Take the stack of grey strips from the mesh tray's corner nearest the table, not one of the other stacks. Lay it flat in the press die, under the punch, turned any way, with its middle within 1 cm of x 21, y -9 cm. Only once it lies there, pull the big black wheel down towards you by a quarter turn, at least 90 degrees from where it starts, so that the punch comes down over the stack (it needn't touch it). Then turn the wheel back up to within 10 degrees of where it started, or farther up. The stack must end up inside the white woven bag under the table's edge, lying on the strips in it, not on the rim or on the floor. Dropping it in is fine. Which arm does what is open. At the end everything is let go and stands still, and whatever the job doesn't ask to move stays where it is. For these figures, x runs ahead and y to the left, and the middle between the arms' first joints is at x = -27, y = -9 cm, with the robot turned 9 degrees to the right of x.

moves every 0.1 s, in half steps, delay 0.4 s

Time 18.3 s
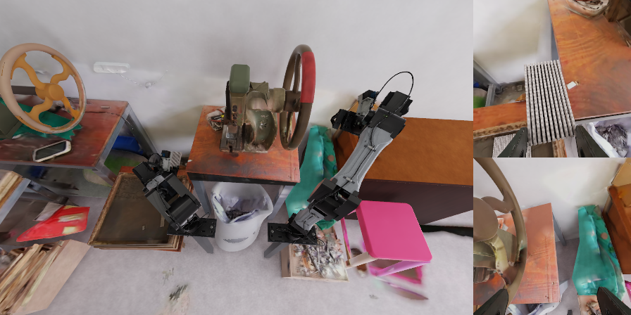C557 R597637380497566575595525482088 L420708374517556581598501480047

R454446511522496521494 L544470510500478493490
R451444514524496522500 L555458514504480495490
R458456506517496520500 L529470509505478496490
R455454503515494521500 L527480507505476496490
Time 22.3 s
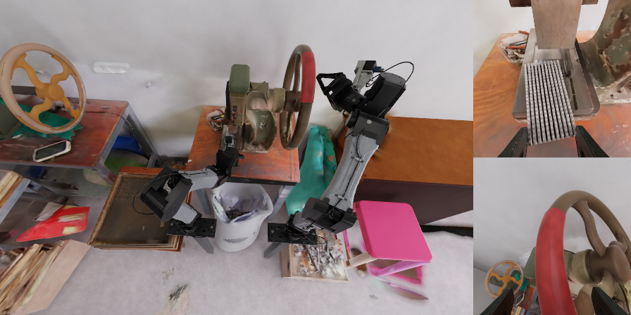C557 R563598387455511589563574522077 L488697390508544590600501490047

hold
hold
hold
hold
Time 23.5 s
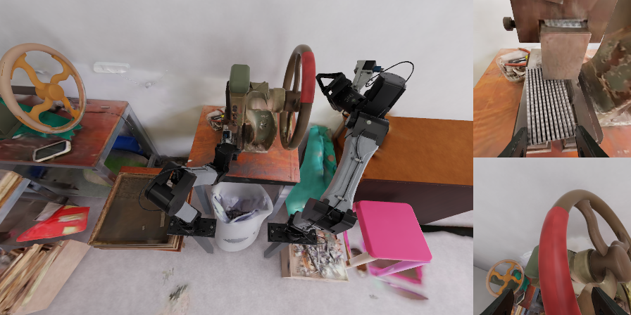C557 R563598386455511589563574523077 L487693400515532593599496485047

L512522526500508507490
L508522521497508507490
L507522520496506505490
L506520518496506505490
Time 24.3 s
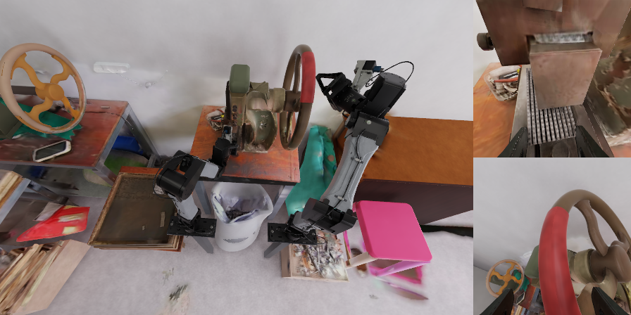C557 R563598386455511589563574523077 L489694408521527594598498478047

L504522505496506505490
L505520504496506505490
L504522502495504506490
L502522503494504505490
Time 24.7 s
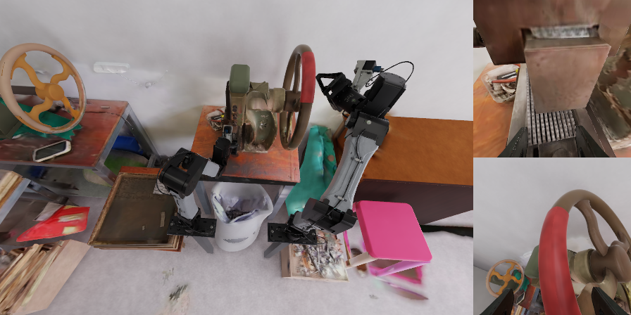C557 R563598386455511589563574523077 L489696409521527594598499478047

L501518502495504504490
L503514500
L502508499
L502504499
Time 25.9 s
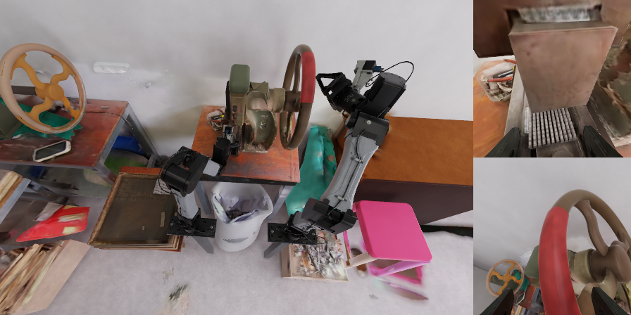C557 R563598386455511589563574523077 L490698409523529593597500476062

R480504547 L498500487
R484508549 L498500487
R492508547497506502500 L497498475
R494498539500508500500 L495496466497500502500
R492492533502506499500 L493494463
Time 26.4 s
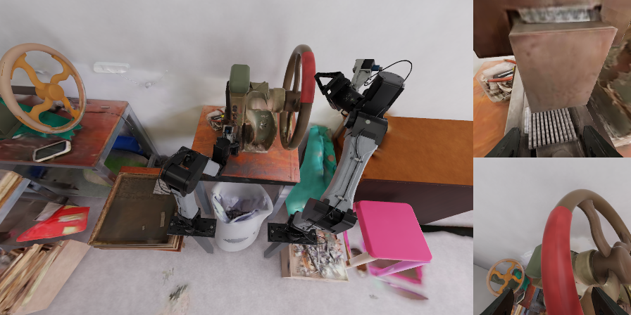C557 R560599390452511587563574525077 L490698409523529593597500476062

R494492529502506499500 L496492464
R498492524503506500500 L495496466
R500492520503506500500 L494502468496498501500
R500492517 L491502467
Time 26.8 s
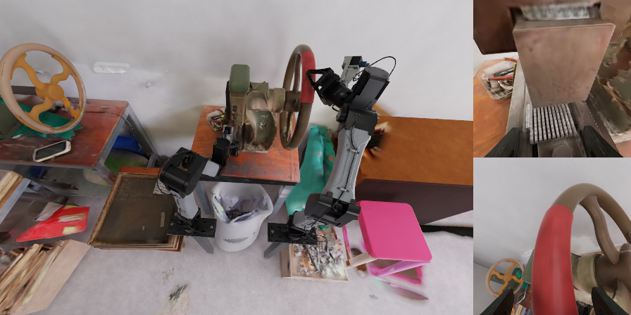C557 R557601396453512587562575523077 L489697407524530592597500475062

R499496518 L491498467
R498494521 L491496467497496500500
R499492518 L493500466494496499500
R501490512 L493500473
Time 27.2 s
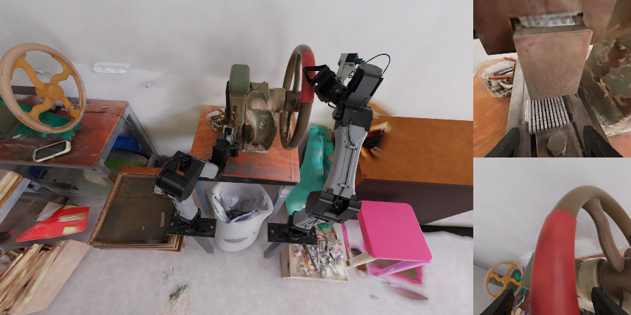C557 R556601399453512588562575523077 L490696405524531592597501474062

R504488505 L492502479
R504488502 L491506481
R504486502 L493508483
R504488502 L493508483
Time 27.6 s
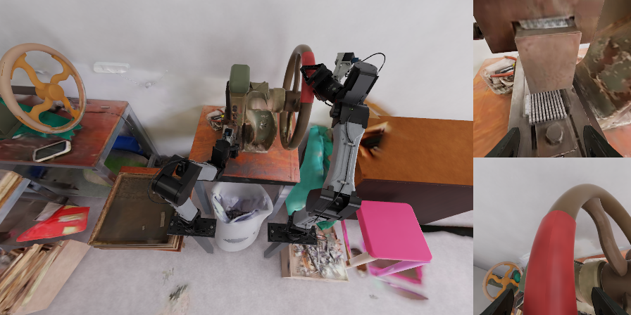C557 R555602402454512588562575522077 L490694402524532592597501474062

R504492502 L493508483
R501496502 L493504487
L495502494
L498502497
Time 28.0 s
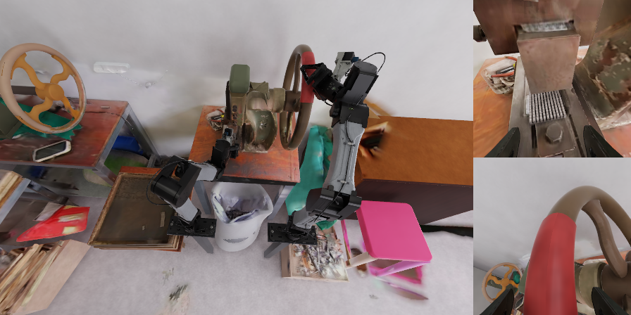C557 R555600402455511588563574523077 L489695401524533592597501475062

hold
hold
hold
hold
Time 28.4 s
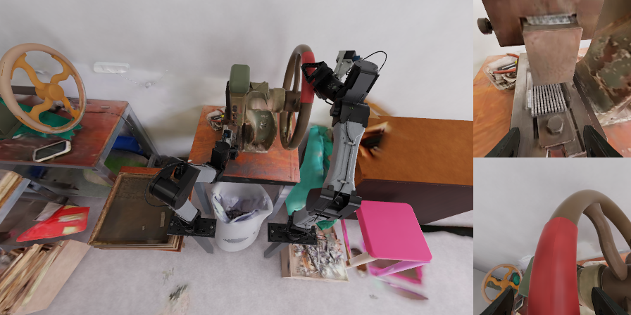C557 R555600402455511589563574522077 L488695400523533592597500476062

R500502500500500500494
R500502500500500500494
R500502500500500500488
R500502500500500500488
R500502500500500500488
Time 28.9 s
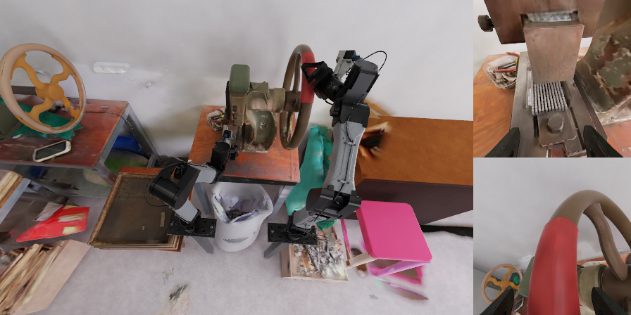C557 R555600402455511589563574522074 L488695400523533592597500476062

R500502500500500500488
R500502500500500500488
R500502500499500498488
R500504500497500500488
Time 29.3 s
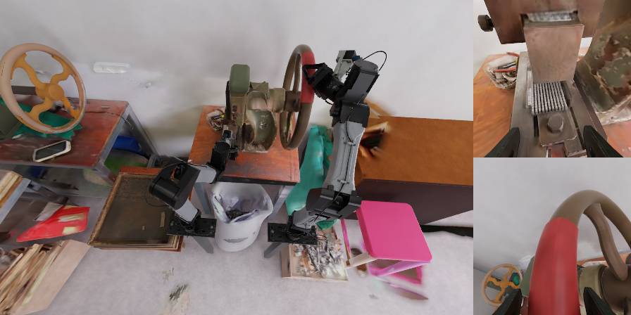C557 R555600402455511589563574523055 L488695400523533592597500476062

R500502500500500500488
R499500498500498500488
R499502498500498500494
R499502498500498500494
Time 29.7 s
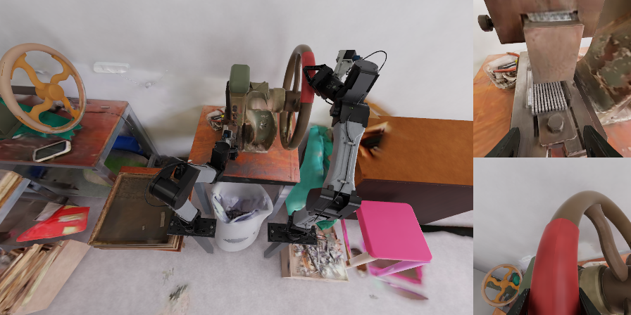C557 R556600403456511589563574522040 L488695400523533592597500476062

R497506490503496498494
R496510478506494495504
R494518465513490493500
R491526450514484492500
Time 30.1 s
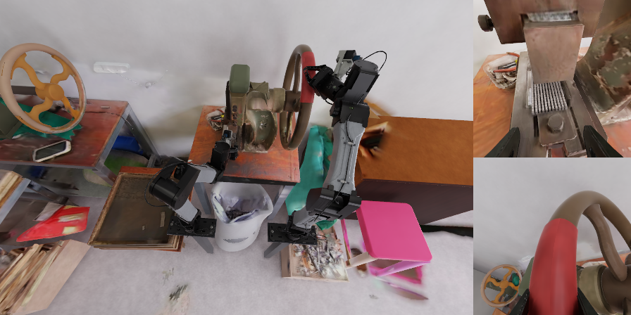C557 R556600403456511589563574522040 L488695400523533592597500476062

R485540432518478487500
R484548423520474483500
R483560416524470478500
R482568414525468477500
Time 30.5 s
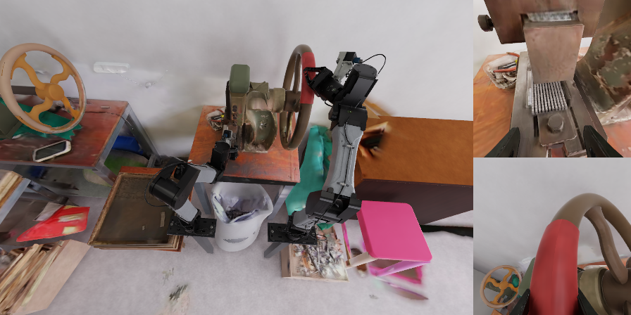C557 R555601400455505589564572528040 L488695400523533592597500476062

R483560429520472480500
R485566432519474479500
R484570430521474478500
R485568435519476479500
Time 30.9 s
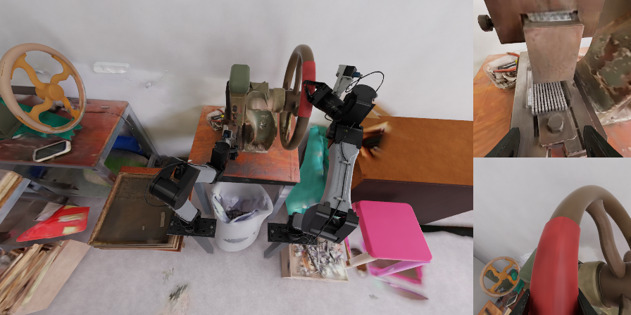C557 R554607389448495585567559545040 L488695400523533592597500476062

R483578436517474473500
R484584437515474467500
R484578445514476468500
R484588450516476464500
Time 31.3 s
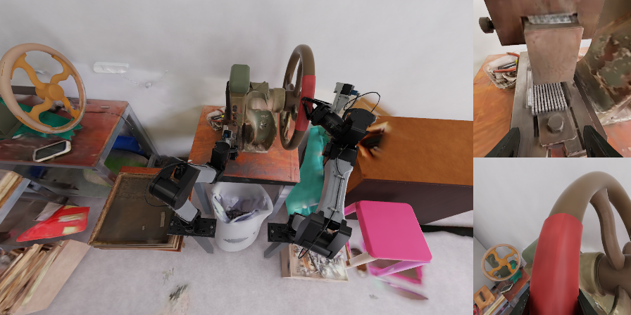C557 R554614381442489581568547556040 L488695400523533592597500476062

R484596455518478460500
R485588462515480462500
R486596473517480458500
R485604486520480456500
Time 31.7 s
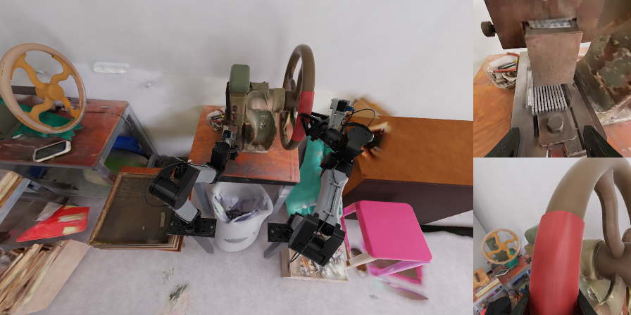C557 R553624375436489576570533564039 L488695400523533592597500476062

R490598493521484460500
R490602503529488459500
R491608514535490460500
R491600519531492465500
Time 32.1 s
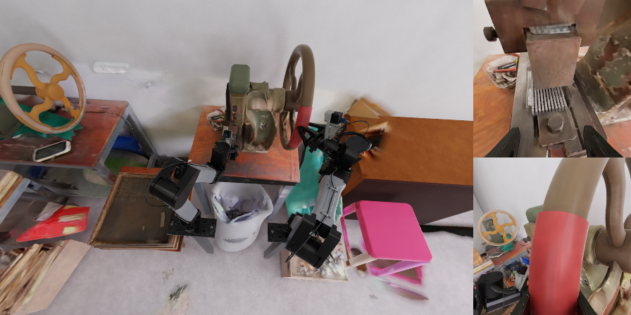C557 R553636371431497572571516568039 L488695400523533592597500476062

R494604526531500468500
R498598531533506471500
R499584533531510475500
R502570533526512481500
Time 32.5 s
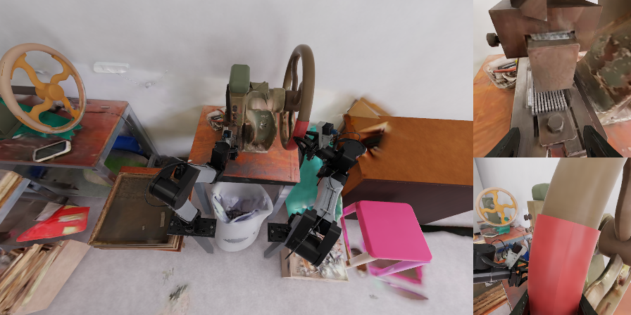C557 R552648370426499567567494574040 L488695400523533592597500476062

R505556531522514486500
R504540526519514489504
R505528521516512491500
R506522518516512491500
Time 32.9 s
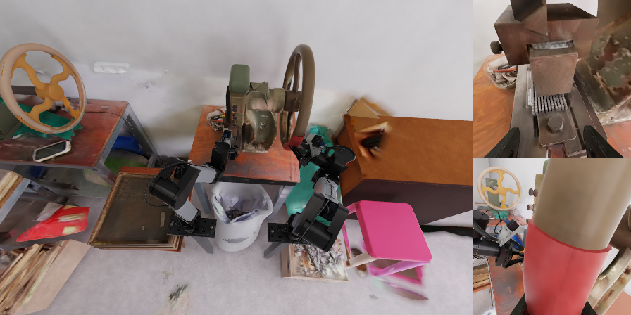C557 R552661373425498566565478573039 L488695400523533592597500476062

R505520516514512492500
R505520516514512492500
R505520514516510491500
R505520514516510491500
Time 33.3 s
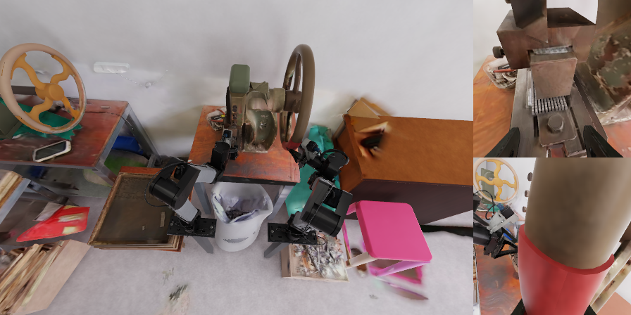C557 R552667375426496567565471570038 L488695400523533592597500476062

R504518512514510492500
R504512509511508492500
R505508506510508493500
R504504505508508494500
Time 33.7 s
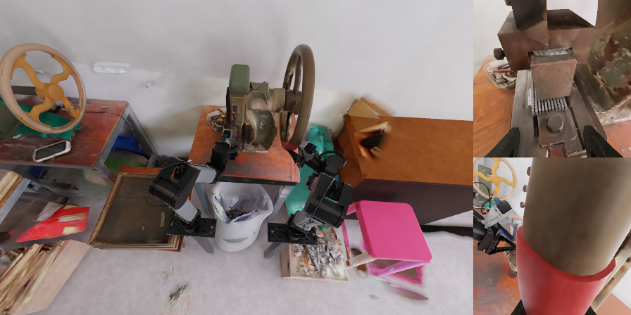C557 R552669377427494568566467567038 L488695400523533592597500476062

R504504505508508494500
R504504505508508494500
R504504505508508494500
R504502505508506494500
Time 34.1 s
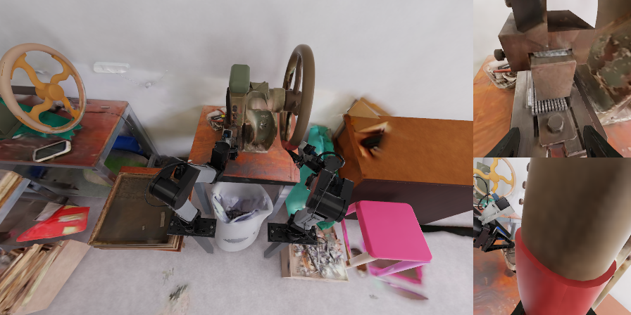C557 R552671377428494569566465566038 L488695400523533592597500476062

R504502502506506495500
R503498500506504495500
R503498500506504495500
R502496499505502496500
R502496499505502496500
R502496499
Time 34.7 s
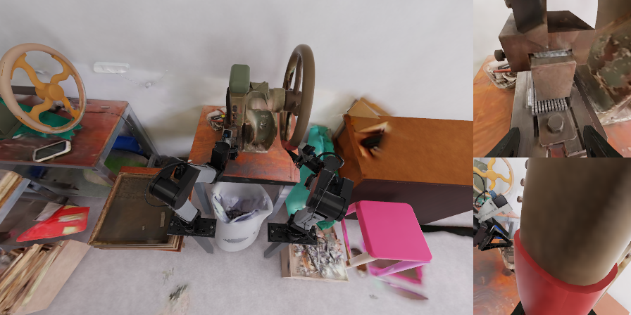C557 R552671378429494570567464565038 L488695400523533592597500476062

R502496499
R500488490499500498500
R499482481496498501500
R496470474492494503500
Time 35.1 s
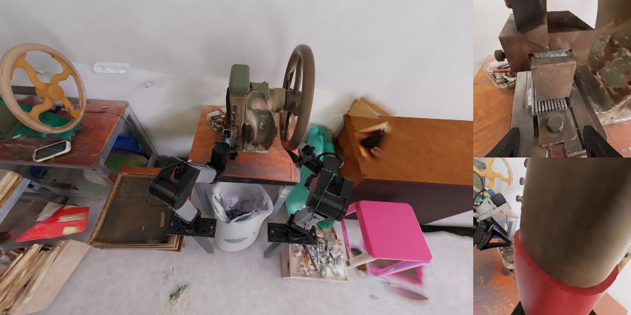C557 R552672378430494571568464564038 L488695400523533592597500476062

R495462466487492507500
R494452458485490511500
R493444453484486512500
R493436453481484514500
R491430454479482515500
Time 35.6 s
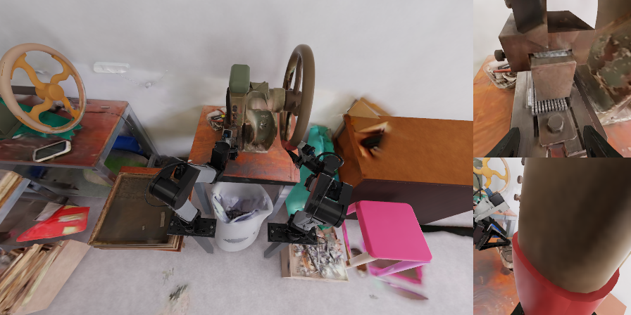C557 R552671378432496573570467563038 L488695400523533592597500476062

R490420455479480518500
R489414458478480521500
R491402464476480525500
R490390470474482529500
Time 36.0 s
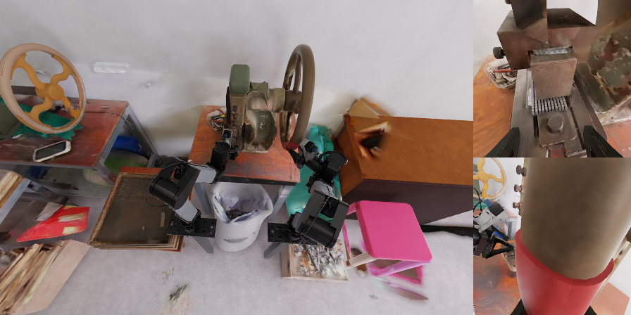C557 R552664374433500574572478566038 L488695400523533592597500476062

R491378484473484534500
R493366497474488539500
R494358509471492546500
R499352523469498550500
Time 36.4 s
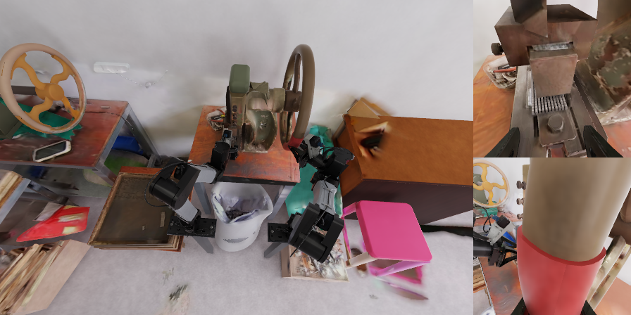C557 R552658372431502572571490569038 L488695400523533592597500476062

R500376524473502542500
R503378535473510544500
R505378544472518547500
R507402540478518538500
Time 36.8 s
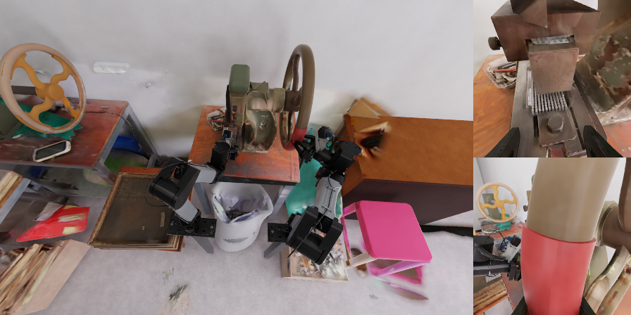C557 R552645371426499567567507574038 L488695400523533592597500476062

R508396549477522539500
R509392553473524542500
R510410547480522534500
R512406553477524534500
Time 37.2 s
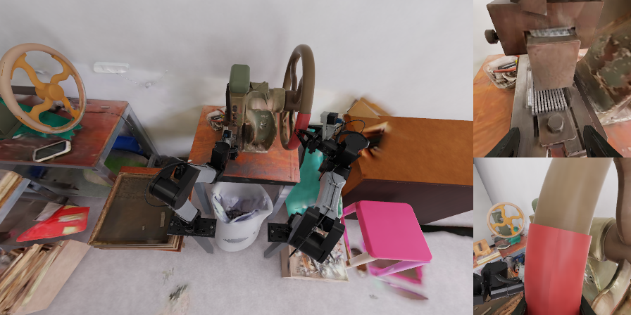C557 R551632373427496569565527571038 L488695400523533592597500476062

R512402558472526533500
R512418551477522526500
R514416559477524526500
R514418564474526526500
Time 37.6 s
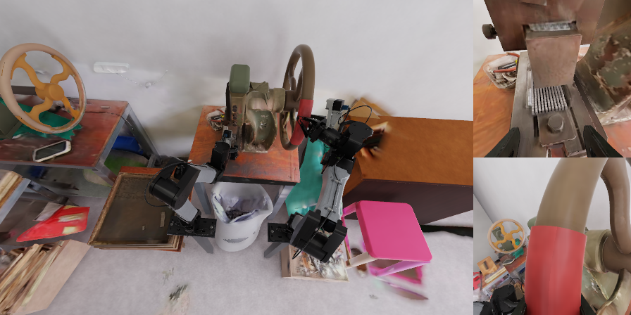C557 R552623377432495573565541564038 L488695400523533592597500476062

R514432554481522521500
R514432564478524524500
R515434571473526524500
R514444559480524520500
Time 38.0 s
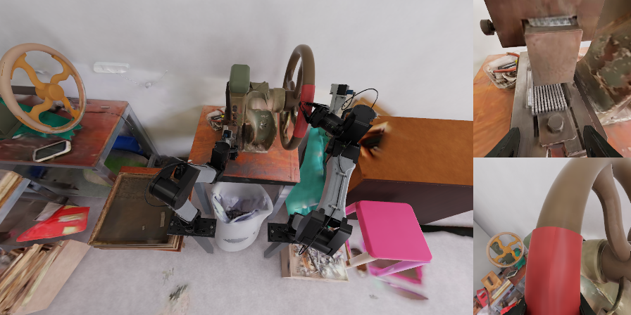C557 R552613385439501579566556550038 L488695400523533592597500476062

R516446570478526521500
R515450575474528522500
R515452578475530520500
R515458575479532522500
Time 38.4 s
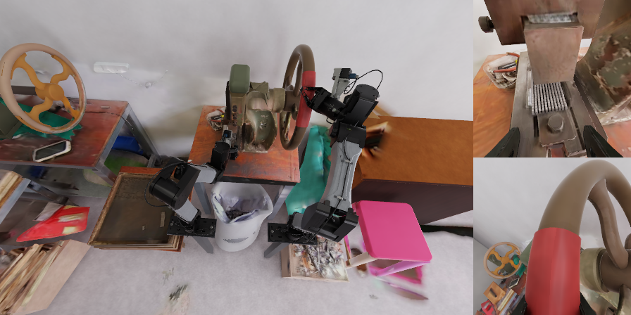C557 R553607393445506583566565539038 L488695400523533592597500476062

R513472552487524519500 L502506506501482502506
R510480530493516517500 L503512515501466502506
R507488517495510514514 L500514530501468502500
R506488515496510515513 L492496550506474498500
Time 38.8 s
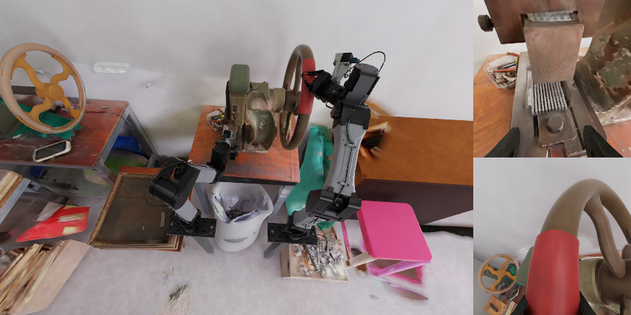C557 R554601402454515587567571523038 L488695400523533592597500476062

R505492504493508517530 L492484553509482496500
R499498491488500521523 L496486550506490498500
R506494464488496521511 L493488542506492498500
R513490443491496521500 L494488536504494499500
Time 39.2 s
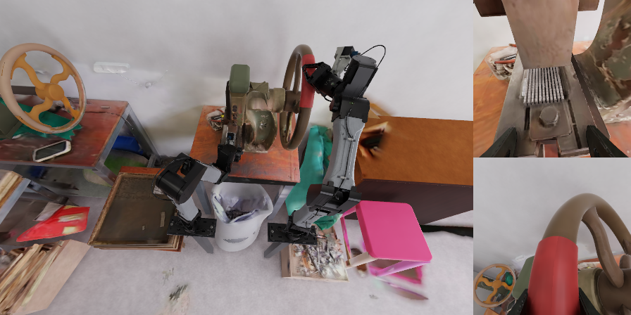C557 R557599406461514591570569519056 L491700402513535593599502486068

R508482440494494519500 L497488530
R495482432497488520500 L496488525
R490492438494484519500 L496490522
R491506447491484519500 L497490520
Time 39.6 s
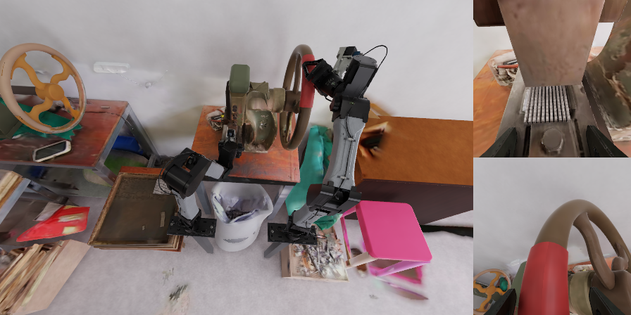C557 R561599404465515592570570515073 L490700406511533594599501489068

R488510457490484520500 L499490518
R485510462490484520500 L499490518
R484508465490484520500 L499490518
R484506465490484520500 L499490516
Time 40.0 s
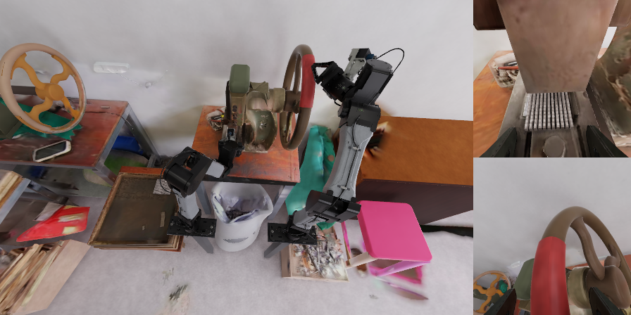C557 R563596396465513593571569517073 L490700407510533594599501489068

R484506465491486521500 L501494509
R484506467492486520500 L501498504
R483506470492486520500
R482502476492486520500
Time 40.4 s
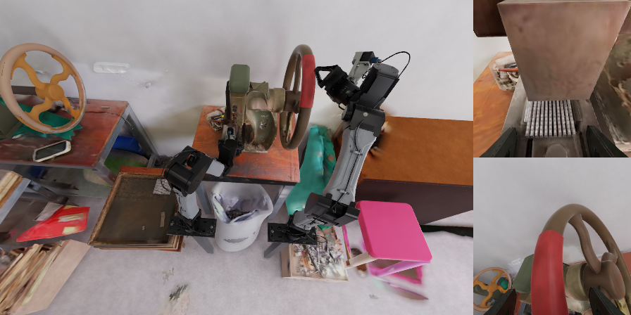C557 R565597393463513592571568519073 L490699409509532594600500490068

R481504481491488519500
R480504482490488520500
R481504484490488520500
R481502484491488521500
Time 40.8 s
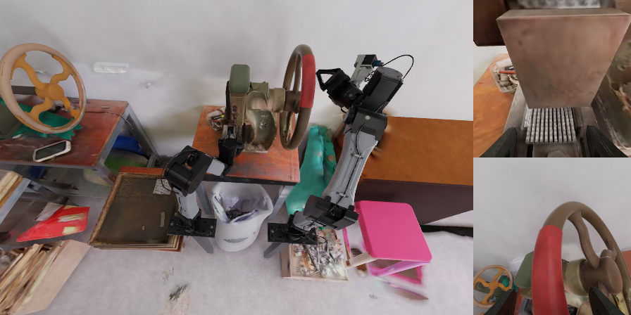C557 R565597390462513592570568520073 L490699409509532594599501490068

R481502484491490521500
R485502486490492520500
R487502489492494516500
R494500495495496514500
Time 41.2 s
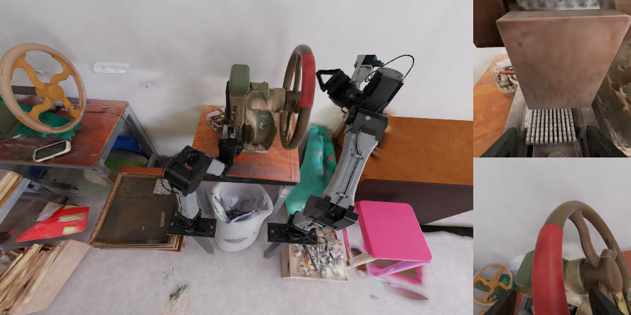C557 R564597390460513591570569521073 L490699409509532594599501490068

R496498498497498510500
hold
hold
hold
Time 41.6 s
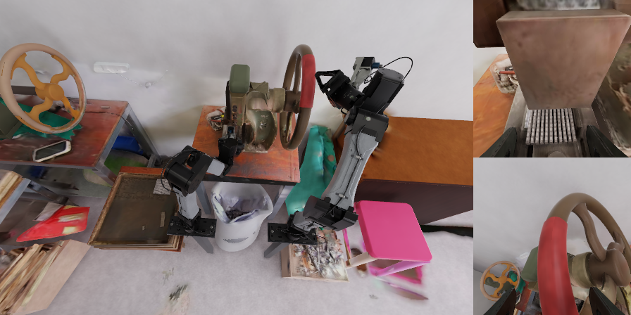C557 R562598388456513589564574521073 L490699410509532594599501490068

hold
hold
hold
L500502500
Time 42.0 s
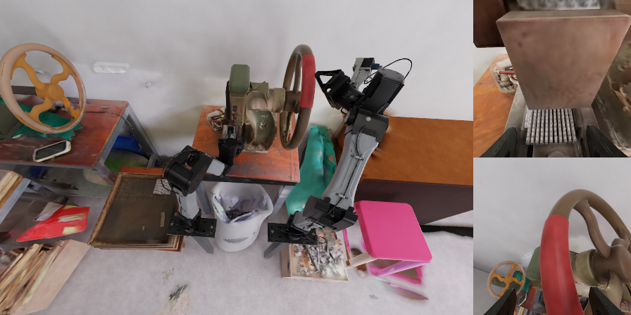C557 R562597388456512589562576520073 L490699410509532594600501490068

hold
L500502500500500500463
L500500500502500499463
L500500500502500499482
L497500500500498500486
L496500498500498500486
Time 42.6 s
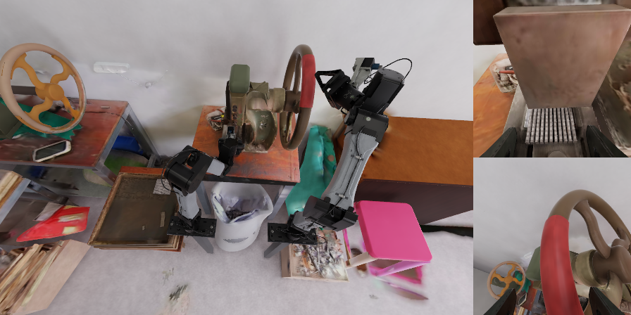C557 R562597388456512589562576520073 L490699410509532594599501490048

L496500498500498500486
hold
hold
hold
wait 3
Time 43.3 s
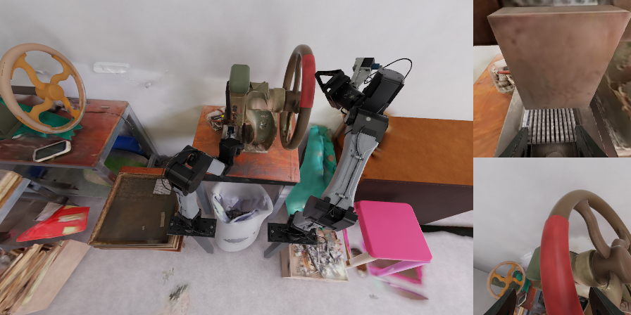C557 R562597388456512589562576521073 L490699410510532594599501490045

hold
L499494498504500499490
L499488498509498499490
L500486497512498499490
L500492493511500502490
L500498493507500503490
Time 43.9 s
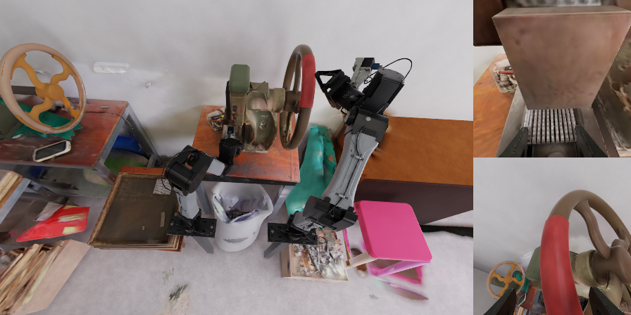C557 R562597388456512589562575521073 L490699410509532594600501490045

L500502493504502505490
L501502492
L503504488
L503500480
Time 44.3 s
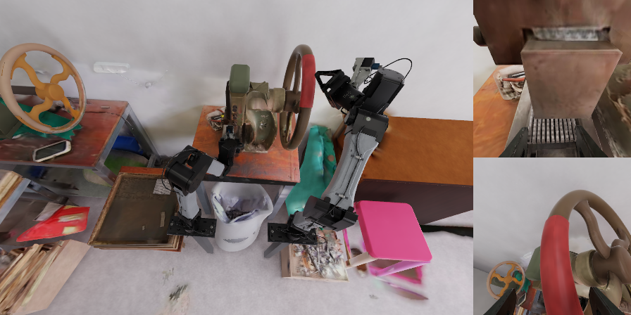C557 R562597388456512589562575521073 L489695410508524597600499492045

L503494473
L503486453498502501490
L501478437496502501490
L501472423493510500490
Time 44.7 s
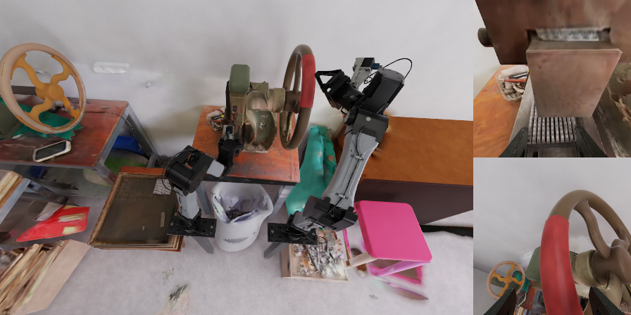C557 R562597388456512589562575521073 L489697409507525596600500492045

L499472417490516497490
L501476423490518497490
L510480421489524495490
L515488415485530496490
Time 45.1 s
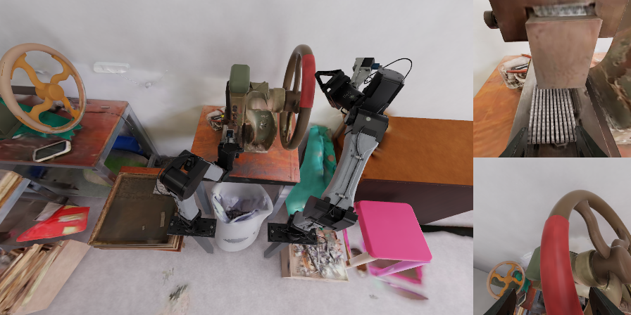C557 R562597388456512589562575521073 L488697401508531595599504490045

L517492421486530495490
L520490421486532495490
L519496414483536497490
L521498423486534498490
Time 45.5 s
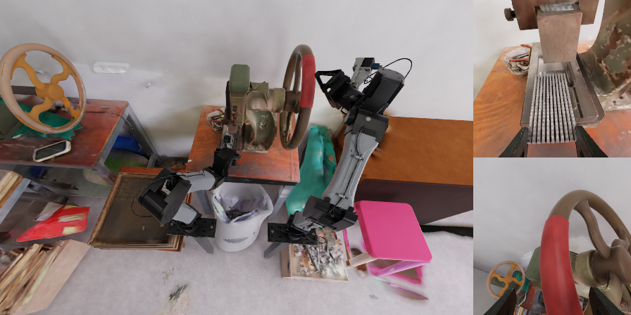C557 R562597388456512589562575521073 L485695387514540591598506483045

L524496424486538498490
L523506416481542504490
L522502435487536502490
L528498440488540501490
